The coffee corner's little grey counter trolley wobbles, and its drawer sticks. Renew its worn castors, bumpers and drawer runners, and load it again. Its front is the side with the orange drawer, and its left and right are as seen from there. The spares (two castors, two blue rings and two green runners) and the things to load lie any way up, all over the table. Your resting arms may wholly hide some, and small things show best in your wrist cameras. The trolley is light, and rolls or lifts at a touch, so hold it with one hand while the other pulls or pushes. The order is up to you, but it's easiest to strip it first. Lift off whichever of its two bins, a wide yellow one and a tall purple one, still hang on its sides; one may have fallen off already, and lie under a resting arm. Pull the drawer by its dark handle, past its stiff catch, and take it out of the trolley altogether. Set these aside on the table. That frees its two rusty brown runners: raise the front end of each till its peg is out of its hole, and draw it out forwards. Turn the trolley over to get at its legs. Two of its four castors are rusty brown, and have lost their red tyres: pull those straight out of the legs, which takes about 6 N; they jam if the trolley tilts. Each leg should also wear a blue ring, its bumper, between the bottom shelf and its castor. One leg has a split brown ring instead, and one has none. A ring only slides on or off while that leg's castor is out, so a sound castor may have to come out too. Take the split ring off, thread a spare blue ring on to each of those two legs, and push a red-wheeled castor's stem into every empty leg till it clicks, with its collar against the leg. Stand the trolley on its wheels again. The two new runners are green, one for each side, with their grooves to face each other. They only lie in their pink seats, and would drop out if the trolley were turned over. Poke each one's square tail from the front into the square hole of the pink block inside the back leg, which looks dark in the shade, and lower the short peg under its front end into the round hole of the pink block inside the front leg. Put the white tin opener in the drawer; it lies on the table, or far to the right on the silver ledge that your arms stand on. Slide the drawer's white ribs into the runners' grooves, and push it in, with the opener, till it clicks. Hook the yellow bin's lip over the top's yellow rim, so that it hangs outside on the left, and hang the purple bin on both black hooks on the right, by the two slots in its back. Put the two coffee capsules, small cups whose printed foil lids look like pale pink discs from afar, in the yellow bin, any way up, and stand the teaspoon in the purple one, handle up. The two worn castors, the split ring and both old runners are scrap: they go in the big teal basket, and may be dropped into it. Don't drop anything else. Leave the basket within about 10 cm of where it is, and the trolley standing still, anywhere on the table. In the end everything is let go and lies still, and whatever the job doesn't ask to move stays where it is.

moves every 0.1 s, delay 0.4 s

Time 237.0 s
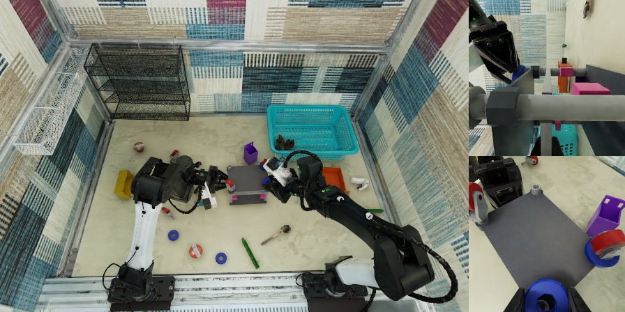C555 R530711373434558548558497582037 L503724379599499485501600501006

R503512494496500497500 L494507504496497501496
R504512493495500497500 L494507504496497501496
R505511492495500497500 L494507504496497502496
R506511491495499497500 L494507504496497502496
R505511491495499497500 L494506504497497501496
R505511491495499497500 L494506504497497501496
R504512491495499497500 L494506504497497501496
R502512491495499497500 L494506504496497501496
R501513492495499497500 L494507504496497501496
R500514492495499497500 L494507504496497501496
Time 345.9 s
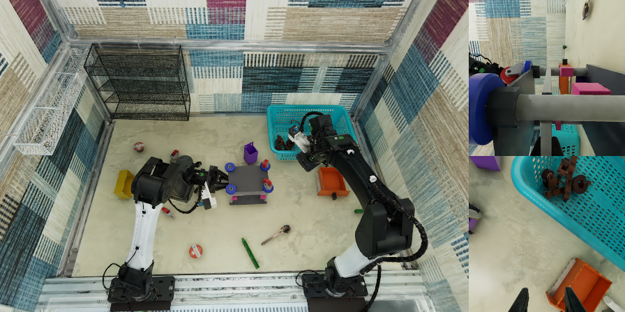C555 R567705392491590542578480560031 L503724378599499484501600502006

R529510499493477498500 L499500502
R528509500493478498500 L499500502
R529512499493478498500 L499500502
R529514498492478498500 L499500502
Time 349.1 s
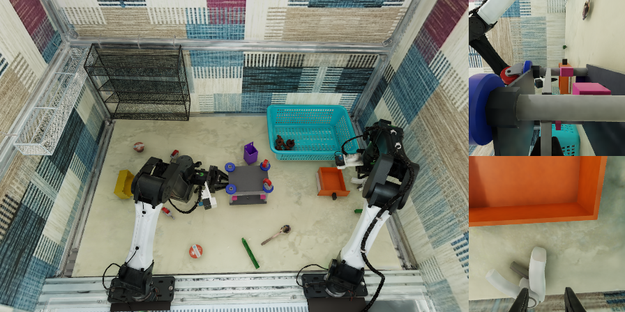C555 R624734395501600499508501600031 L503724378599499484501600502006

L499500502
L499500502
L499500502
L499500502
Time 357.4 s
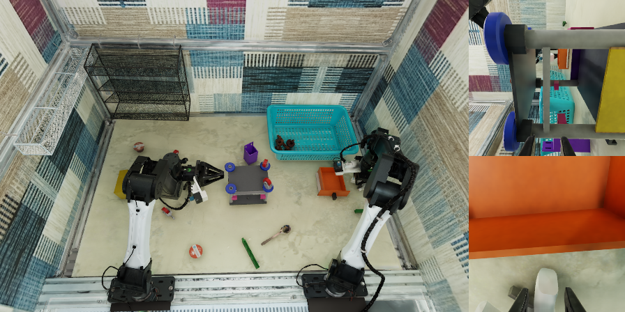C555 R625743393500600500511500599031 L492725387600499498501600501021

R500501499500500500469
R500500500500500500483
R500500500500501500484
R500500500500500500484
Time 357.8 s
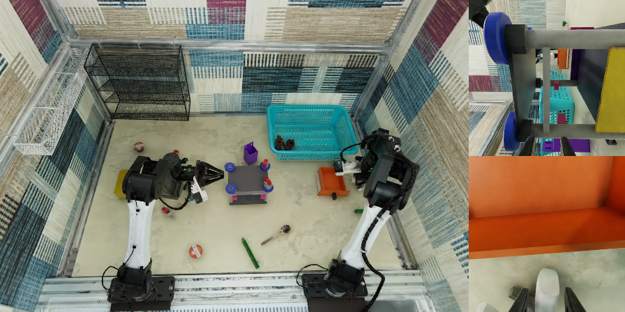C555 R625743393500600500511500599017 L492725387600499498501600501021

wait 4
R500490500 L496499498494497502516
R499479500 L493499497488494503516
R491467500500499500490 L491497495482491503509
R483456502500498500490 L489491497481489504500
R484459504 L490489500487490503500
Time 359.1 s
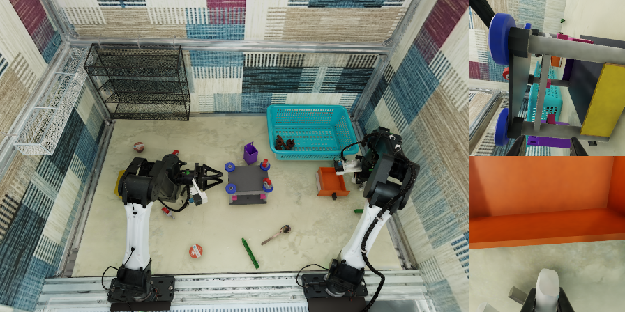C555 R623739392499600497510503599017 L490726386600504505497598482036

R459468502503496498490 L489489499483489502500
R463475501503497499490 L490491498484489502500
R461488498501496499490 L489492497481488501500
R462497497501497499490 L487493496479486501500
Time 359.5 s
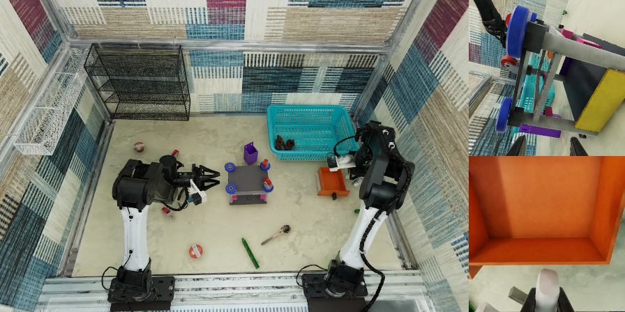C555 R613732393499600496505504600017 L487726385599508513497595468036

R473496499 L485493496477484501500
R485489504505500498490 L484492497476483501500
R492487505505501500490 L484492497476482500500
R494487504504501500490 L484494496476482500500
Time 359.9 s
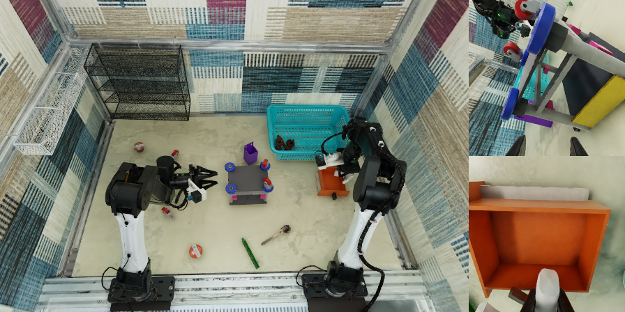C555 R601732392499600494499506600017 L485725384597513521499588452036

R494487504504500500490 L484495496476481499500
R494487504504500500490 L484495496476480499500
R495487504504499500490 L485495495477480498500
R497488503504500500490 L485495495477480498500
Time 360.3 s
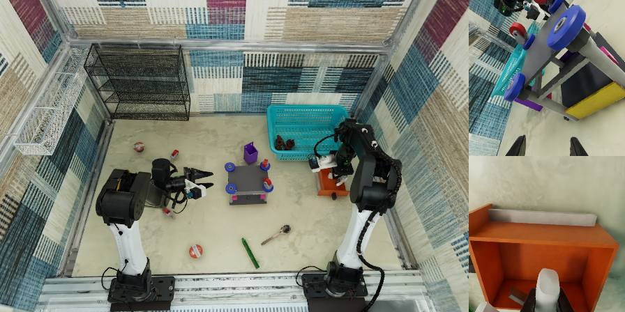C555 R599733392500600495499505600017 L481724382593520532506575434036

R499492502 L485496495478479497500
R501496501 L485496495479478497500
L485497494479478496500
R501502500 L484497495480477496500
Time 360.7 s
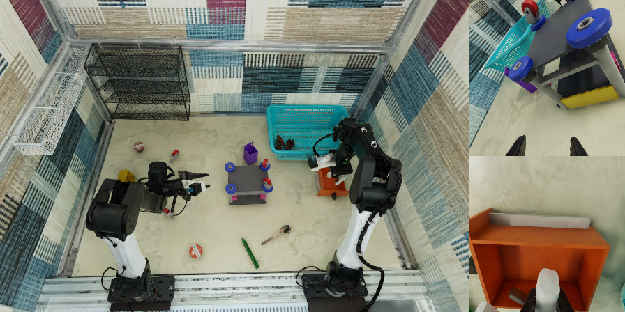C555 R597731393500600497499503600017 L477723380586529542519558421036

L485497494481477495500
L485497493481477495500
L485497493482476494500
L484497494483476494500
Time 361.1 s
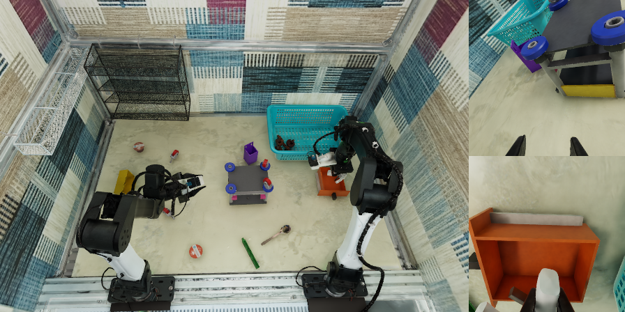C555 R597729393500600499500501600017 L472723379577537552537541417036

L484498494483475494500
L483499494483475494500
L483499493484474494500
L483500493485474493500
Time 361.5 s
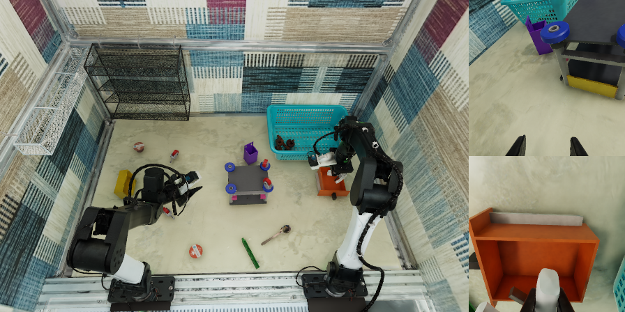C555 R597729393500600499500501600017 L469722377566545560555524420036

L483500492486473493500
L482500493486473493500
L481500493487473493500
L481499494487473493500
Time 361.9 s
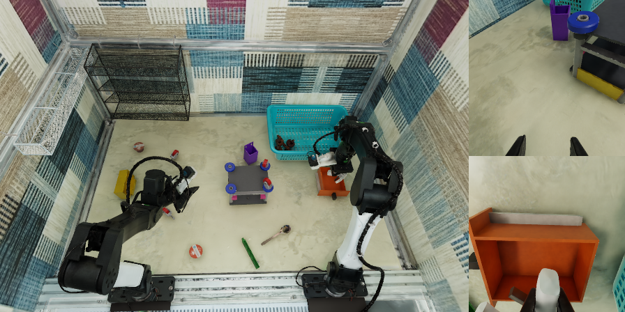C555 R597729393500600499500501600017 L465722375554553565573509432036

L482498495488472493500
L482495496489472493500
L483491498491472493500
L483487500492472493500
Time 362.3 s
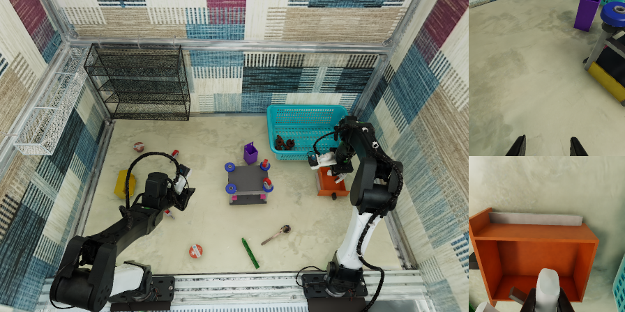C555 R597729393500600499500501600017 L461723372541561568587496451036

L483487500492472493500
L483489499492471493500
L483491497492471493500
L483492496491472493500
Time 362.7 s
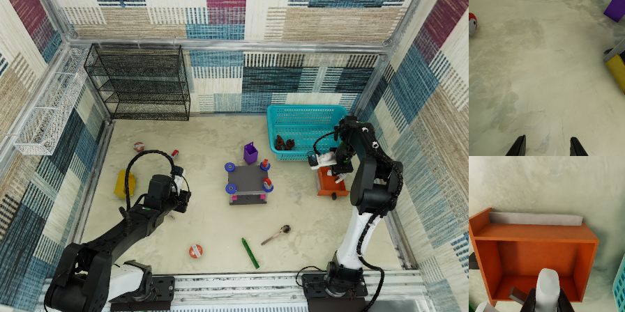C555 R597729393500600499500501600017 L457726369528571565596486474036

L482494496490472494500
L482495496489472494500
L482499494487474495500
L483503492485475495500
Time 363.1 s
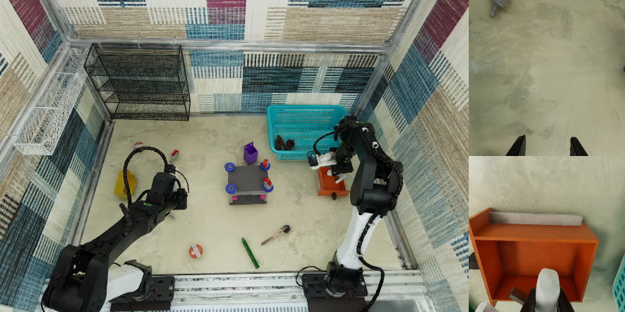C555 R597729393500600499500501600017 L453726367515578561598480501036

L484504490483476496500
L483505490482477496500
L484506489481478496500
L485507487480480496500
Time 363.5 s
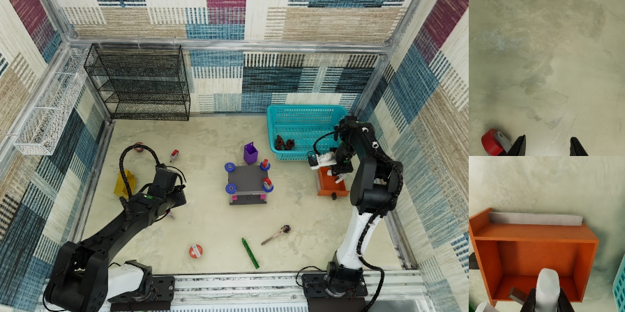C555 R597729393500600499500501600017 L450725365507586551594477526036

L488509486479482495500
L490509485479483494500
L492508484480484494500
L494506484481486495500
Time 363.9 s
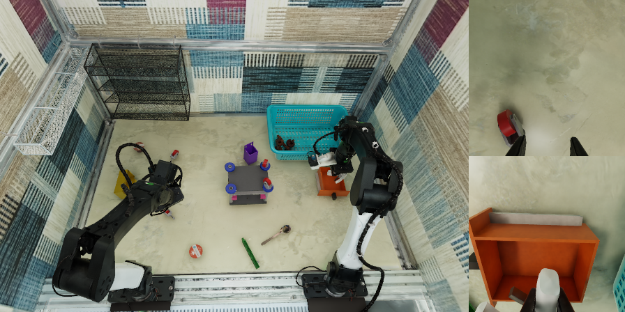C555 R597729393500600499500501600017 L446727363500594534585482549036

L496503487486490496500
L496503488487491497500
L496503488488491497500
L496503489489492498500
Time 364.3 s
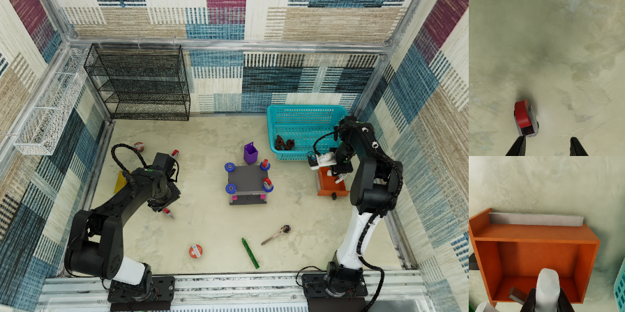C555 R597730393500600499500501600017 L443730360501599515576489565036

L496503489488492497500
L495503489488491497500
L496501491490493498500
L498500491493495499500
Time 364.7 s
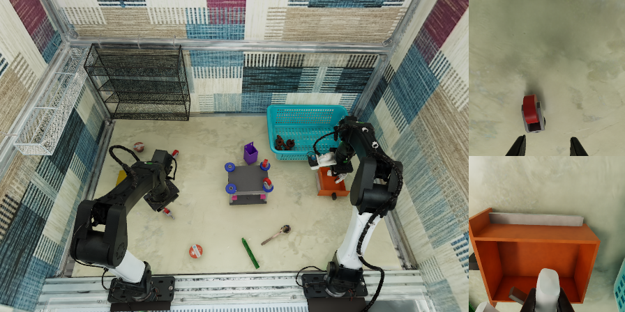C555 R597730393500600499500501600017 L442732359504600504570494571036

L499498492495497500500
L499498493497497500500
L499498494497498500500
L499499494497498500500
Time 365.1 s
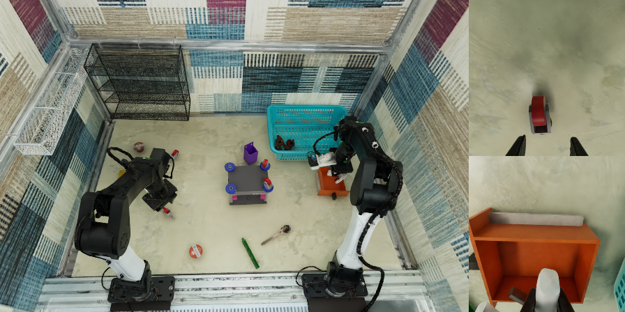C555 R597730393500600499500501600017 L441733358506600496566499575036

L499499495
L499499497
hold
hold
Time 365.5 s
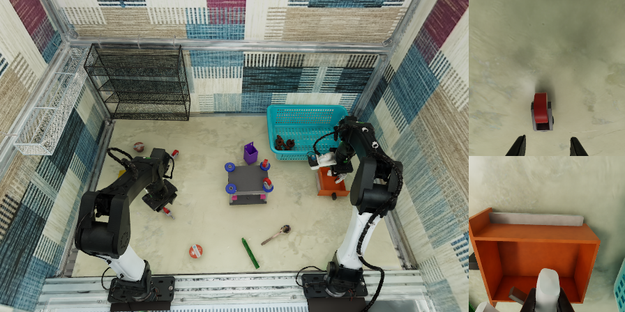C555 R597730393500600499500501600017 L442733357506600495565500576036

hold
hold
hold
R496505499501501500490
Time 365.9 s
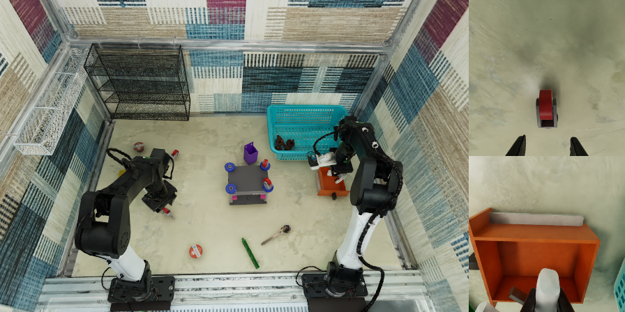C555 R597730393500600499500501600017 L441732356506600493565501576036

R491510499502503501490
R492517499502503501490
R493516504503502501490
R495509507504502501490
R497512507503501501490
R497515506503501501490
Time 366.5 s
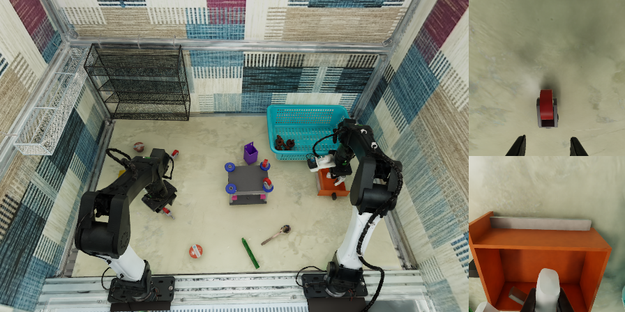C555 R596734391500600497501503600017 L441732356506600493564501576036

R497518506503500501490
R497520505
R497519505
R497517504
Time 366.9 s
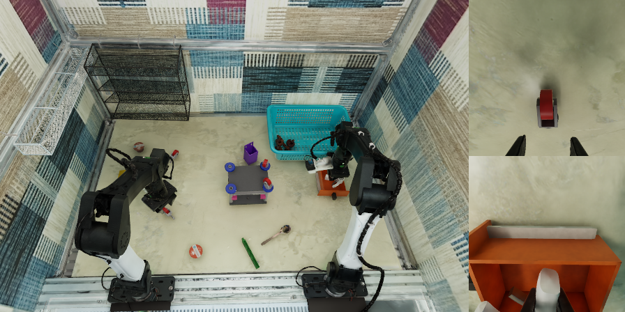C555 R596735391501600498503502600017 L441732356506600493564501576036

R497508506502500502490
R497506506503500502490
R497506504
R497504502
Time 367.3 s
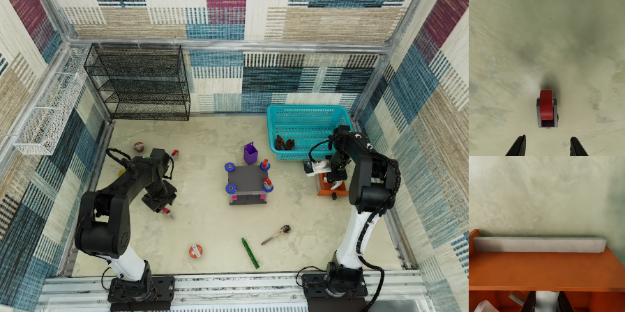C555 R596741391501600498503502600017 L441732356506600493564501576036

R497504502
R496504502
R496504502
R496504502
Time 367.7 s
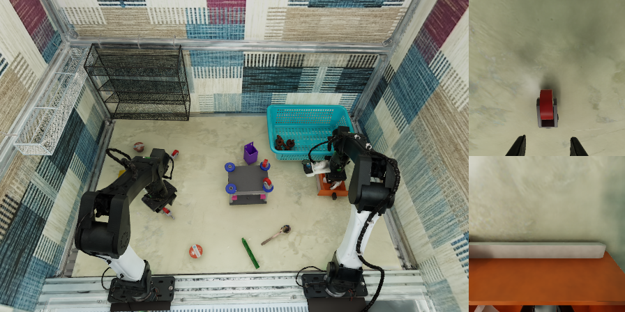C555 R596742392501600499503501600017 L441732356506600493564501576036

R497504502
R497504502
R497504502
R496504502
R496504502
R497504502
R497504502
R497504502
R499503501 L499513500501497500500
R502501500 L499525500501494499500
R501501500501500502514 L500533499501493499500
R500501500501500502507 L501535496499494499500
R500501500501500502506 L502523498500496500500
L502512500
L501506499
L501505496
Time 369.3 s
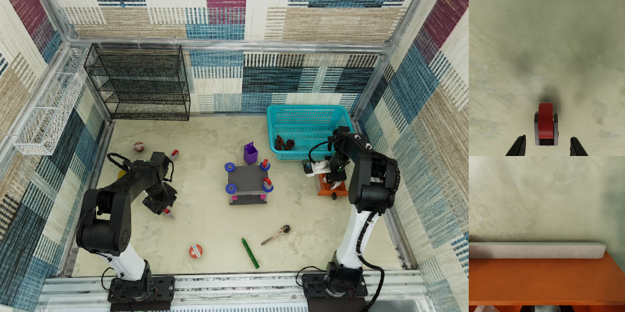C555 R596742392501600499503501600027 L441740356507600493561501579036

L501505494
L501505494
R500490500 L500504494
R500484500 L500502496
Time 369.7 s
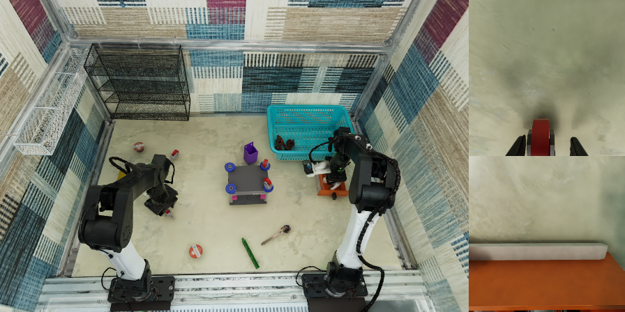C555 R596742392500600500503500600025 L441741358507600496560499580036

R500479500 L500501498
R500478502
R501476503
R501477502
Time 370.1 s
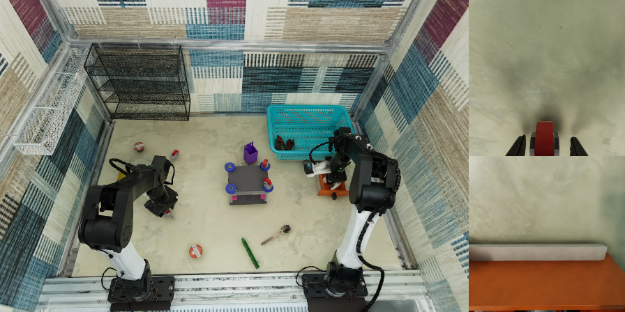C555 R596742392499600499503501600025 L441742356507600495559500581036

R501476502
R501475502
R501474502
R500473503503500499500
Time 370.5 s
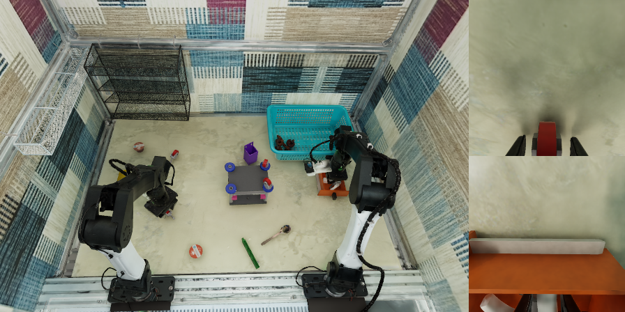C555 R596740392499600498503502600025 L441743356507600495559500581036

R501475503503500499500
R501478503503500499500
R500481502503500499500
R500483502503500499500
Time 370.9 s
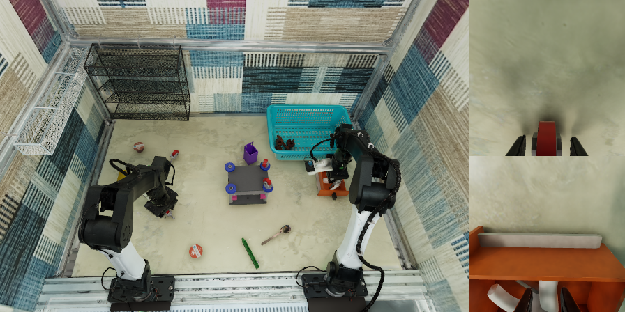C555 R596737392499600497503503600025 L441743356507600495559500581036

R500483503504500499500
R501485503504500499500
R501490503
R500496501
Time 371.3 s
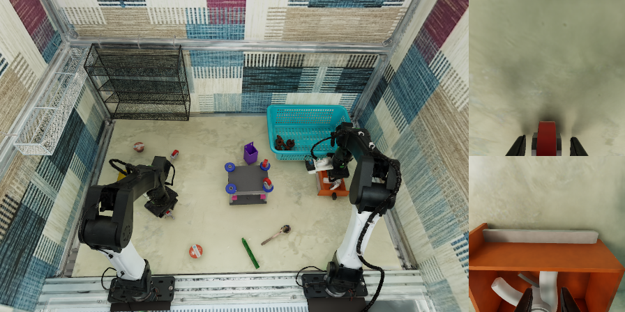C555 R596736392499600497502503600025 L441743356507600495559500581036

hold
R500503499
R500503500
R500503500
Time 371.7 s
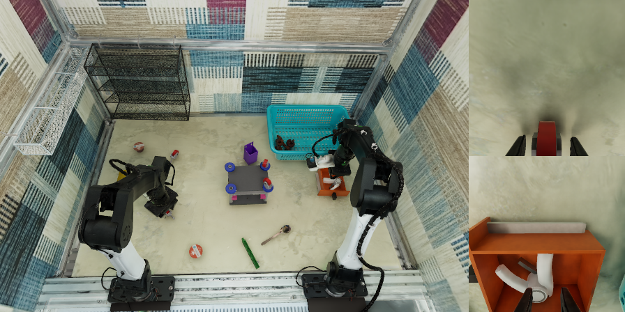C555 R596731393499600501502499600025 L441743356507600495559500581036

R500503500
R500503500
R500503500
R500502500
R501502500
R501502500
R501502500 L500500500500500500464
R500502500 L500500500500500500464
R500502500 L500500500500500500482
R500502500 L500500500500500500482
R501502500 L500500500500500500482
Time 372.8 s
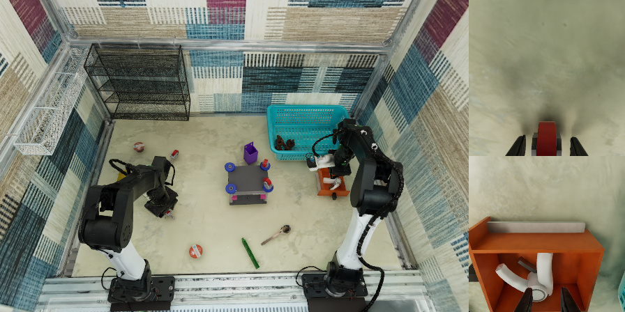C555 R596731393499600501502499600025 L441743356507600495559500581019

R501502500
R501502500
R500502500
hold
R500502500
R500502500
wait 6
R492491499506499505493 L501488500501501500490
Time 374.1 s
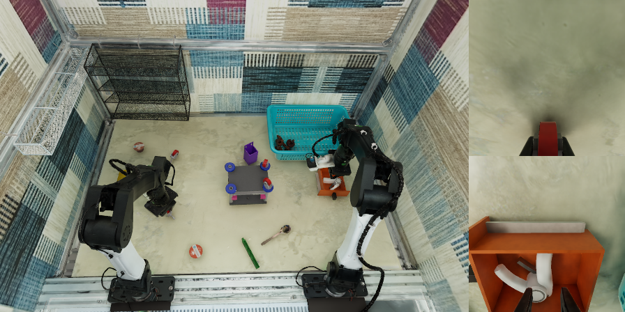C555 R596732393499600501502499600025 L441743356507600495559500581019

R484481499513498510493 L503476500
R476474499519497515500 L512466502506503504490
R472463505525496517500 L522457507511504507490
R479466511523497514500 L519466508511503506490
R479473512522496514500 L519469508512501508490
R477480510521495515500 L519471508513500511490
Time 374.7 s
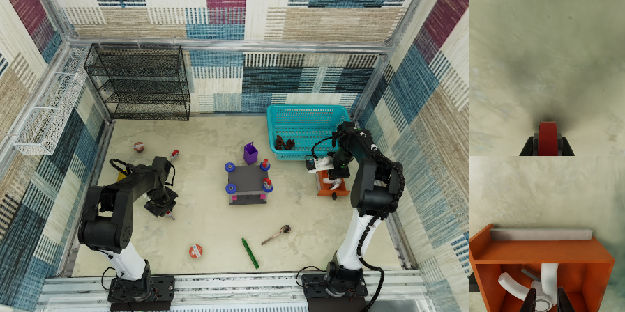C555 R593733390494600503502497600018 L442740355506600494560501580019

R479483506518495513500 L518472509513500510490
R478479509521493514500 L523467513516500510490
R476476512524493515500 L522464515518499511490
R479478510522493513500 L518468513516499510490
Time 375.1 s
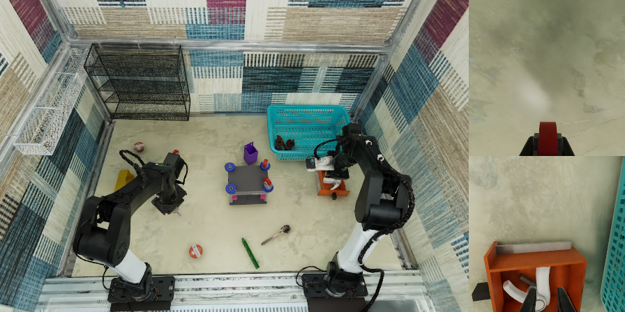C555 R588727390482596520501480598018 L450732355497600504567499574019

R477478510523492514500 L522467513517500510490
R476477512525491515500 L521466513518500511490
R479479511522492513500 L517469513516499510490
R477477511523491513500 L522470514517500510490
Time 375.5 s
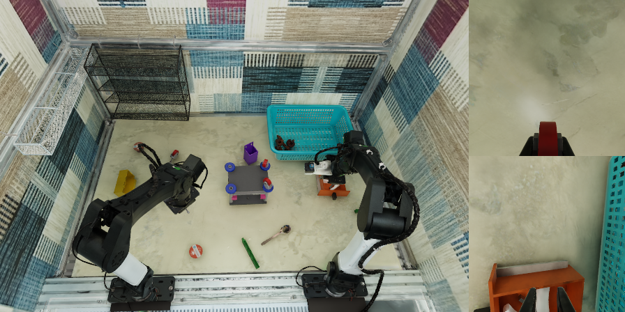C555 R582727389470590531500468595018 L461725357488598518573496568019

R476476513525490514500 L522472514517500513490
R479476510523490513500 L517476513515499511490
R476476510524489513500 L521472512517501511490
R474474511526487514500 L521470513518501513490
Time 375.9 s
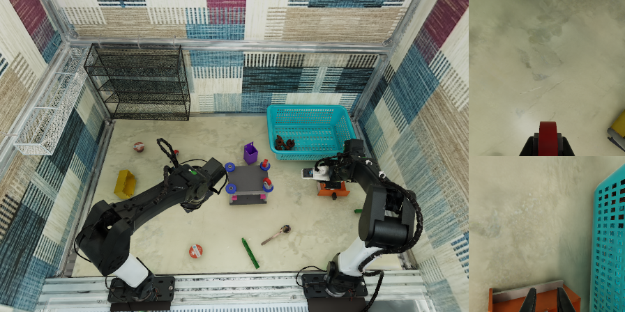C555 R577727389459582540499456590018 L469717359482593532576493564019

R477475509524488512500 L517473513516500511490
R475474508525487513500 L523473513517501512490
R473473508527485513500 L522472512519502514490
R477475507523487511500 L517476512516501511490
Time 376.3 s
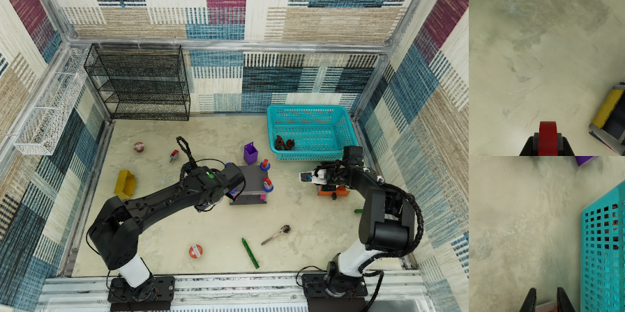C555 R572728389448571548499444583018 L477711360474585545580493559019

R476477506524485512500 L521478511518502512490
R473479506525483513500 L523480512520503514490
R468484502526480514500 L531487515523504516490
R466484500527478514500 L536496513524506516490
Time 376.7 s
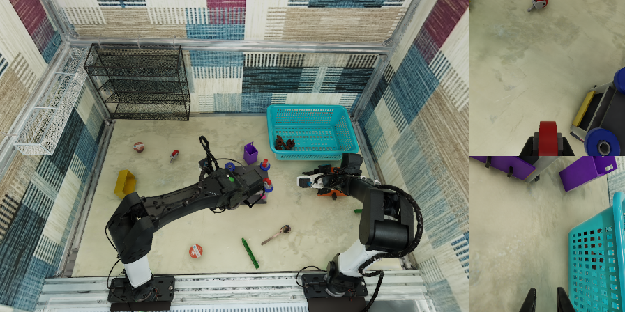C555 R567727390437557553498431573018 L487706362469575558584494553019

R465480500529477513500 L523496511518503512490
R466477499530477512500 L510490511514501507490
R467477498529476512500 L502484511510499502490
R468478496528476511500 L499483509508499500490
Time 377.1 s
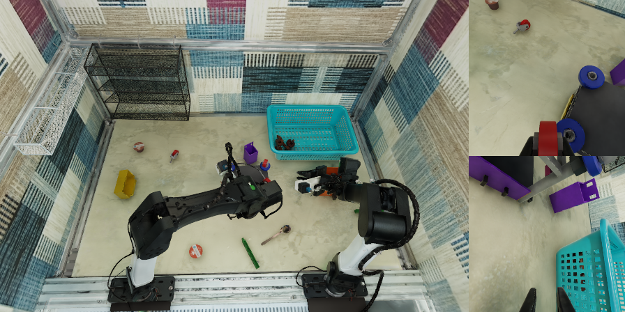C555 R560728390425541552498420560018 L497705363463560571588498547019

R469479494528475510500 L500486508506499500490
R471478494527476509500 L499487507506499500490
R478476497523481507500 L499489506505499500490
R483476497521483505500 L498493504503499501490
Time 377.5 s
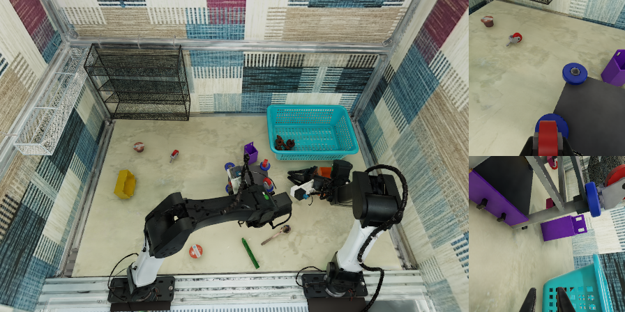C555 R552729391413523544497409542018 L500706364462553576589500545019

R485478496518485504500 L498497502
R484483495516485504500
R484488494514485504500
R487490494511488503500 L500502499
